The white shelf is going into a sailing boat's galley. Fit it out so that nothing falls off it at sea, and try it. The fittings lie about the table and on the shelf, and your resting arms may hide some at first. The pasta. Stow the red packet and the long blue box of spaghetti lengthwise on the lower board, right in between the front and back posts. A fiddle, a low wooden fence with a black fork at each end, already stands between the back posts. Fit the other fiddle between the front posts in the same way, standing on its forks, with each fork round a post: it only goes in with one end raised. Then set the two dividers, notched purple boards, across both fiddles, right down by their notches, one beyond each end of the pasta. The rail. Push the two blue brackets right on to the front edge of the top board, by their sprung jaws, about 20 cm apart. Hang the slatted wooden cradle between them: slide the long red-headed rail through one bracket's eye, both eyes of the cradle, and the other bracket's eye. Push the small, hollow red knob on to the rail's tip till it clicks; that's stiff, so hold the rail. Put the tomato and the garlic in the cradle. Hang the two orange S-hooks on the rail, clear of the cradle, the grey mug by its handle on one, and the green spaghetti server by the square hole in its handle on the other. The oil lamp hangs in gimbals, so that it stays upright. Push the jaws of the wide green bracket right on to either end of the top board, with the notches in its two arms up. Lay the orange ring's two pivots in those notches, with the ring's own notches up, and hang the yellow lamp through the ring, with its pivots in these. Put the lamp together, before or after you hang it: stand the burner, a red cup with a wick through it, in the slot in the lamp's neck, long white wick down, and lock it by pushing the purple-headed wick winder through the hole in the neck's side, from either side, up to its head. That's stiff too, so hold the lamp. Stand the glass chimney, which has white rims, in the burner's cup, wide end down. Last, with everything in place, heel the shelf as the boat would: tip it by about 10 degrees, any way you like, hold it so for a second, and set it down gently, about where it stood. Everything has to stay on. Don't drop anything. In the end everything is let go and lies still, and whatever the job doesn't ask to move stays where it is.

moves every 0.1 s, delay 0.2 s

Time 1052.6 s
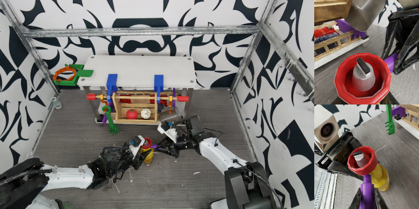C550 R496684343409541503519537591020 L487688346570530565568501427040

R495500504504501500490 L510500491500506500490
R495500504504501500490 L510500491500506500490
R495500504504501500490 L510500491500506500490
R495500504504501499490 L510500491500506500490
R495500504504501499490 L510500491500506500490
R495500504504501500490 L510500491500506500490
R495500504504501500490 L510500491500506500490
R495500504505501499490 L510500491500506500490
R495500504505500499490 L510500491500506500490
R495500504505500499490 L510500491500506500490
R495500504505501500490 L510500491500506500490
R495500504505501500490 L510500491500506500490
R495500504505501499490 L510500491500506500490
R495500504505500499490 L510500491500506500490
R495500504505500499490 L510500491500506500490
R495500504505501499490 L510500491500506500490
R496500503503500500490 L508500493500504500490
R497500502 L506500495500503500490
R497500502 L505500495
R498500501501500500490 L503500497500502500490
R500500500 L501500499500501500490
R500500500500500500490 L500500499
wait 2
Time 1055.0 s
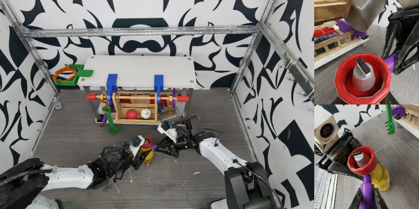C550 R496684343409541503520538591019 L487688346570530565568501427040

hold
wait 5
R499500500500500500535
R499500500500500500535
R499500500500500500527
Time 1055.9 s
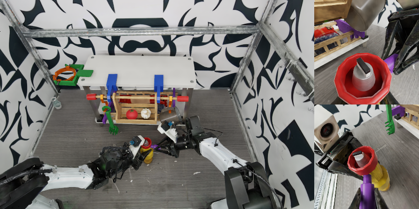C550 R496684343409541502520538591026 L487688346571530564567502426040

L495500505499495500490
L493500509500493500490
L493500509500493500490
L493500509500493500490
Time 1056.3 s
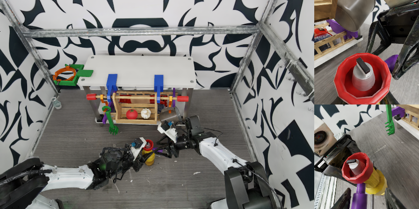C550 R496683343409541502519537591053 L489688344574530560563501422040

L493500509500493500490
L493500509500493500490
L493500509500493500490
L494500508500494500490
L494500508500494500490
L494500508500495500490
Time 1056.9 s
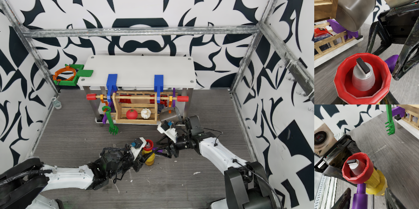C550 R495683343409541502519538591053 L489688344574530561563501423040

L494500508500495500490
L494500507500495500490
L494500507500495500490
L494500508500495500490
L494500508500495500490
L494500508500495500490
L494500507500495500490
R515495499 L498493505502497498490
R528489499 L503485503503500496490
R529487498 L503484502504500495490
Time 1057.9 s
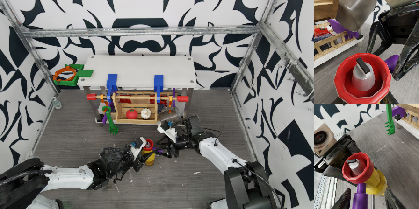C550 R496684343409541502519538591053 L489688344573530561564501423040

R532481495499500501500 L503484503504500495490
R535481491499500500500 L503484503503500495490
R529483490 L503485502503500495490
R527483488497505498500 L503484503503500495490
